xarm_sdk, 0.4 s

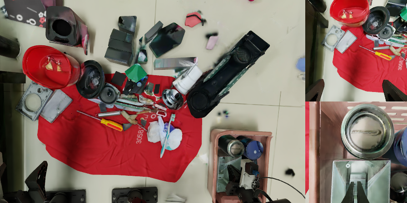R 161 -530 101, 45 2 -89, -1 -100 -2, 7. L 280 102 296, 46 0 -89, 0 -100 0, 92. Camera 464 -167 693, -7 -9 -99, 1 -100 9
right.set_servo_cartesian([161.0, -529.6, 100.9, -178.4, -26.6, -1.1])
right.set_gripper_position(60)
left.set_servo_cartesian([280.1, 102.3, 296.3, -179.8, -27.5, 0.0])
left.set_gripper_position(846)

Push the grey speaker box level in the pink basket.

right.set_servo_cartesian([141.3, -528.6, 205.4, -189.4, -30.9, 5.3])
right.set_gripper_position(694)
left.set_servo_cartesian([280.2, 102.2, 296.5, -179.8, -27.5, 0.0])
left.set_gripper_position(850)
